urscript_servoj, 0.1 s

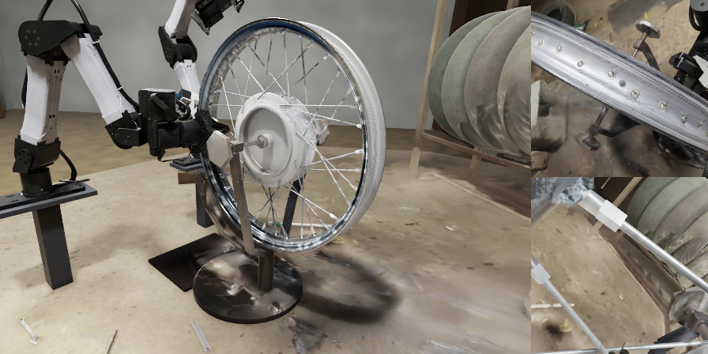R joints 33 107 45 60 -54 -43, 290 105 421, 4 100 -2, 75 -2 66, 0. L joints -2 63 111 -86 23 59, 196 179 684, 72 -41 -56, -69 -46 -55, 92. Camera 947 -460 593, -64 70 -33, 73 68 3
servoj([0.5759, 1.8752, 0.7775, 1.0527, -0.9441, -0.7532]) # right
rq_move(255) # right
servoj([-0.0402, 1.0963, 1.9453, -1.5093, 0.4010, 1.0227]) # left
rq_move(0) # left

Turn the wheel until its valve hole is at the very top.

servoj([0.5801, 1.8230, 0.8104, 0.9733, -0.9397, -0.6052]) # right
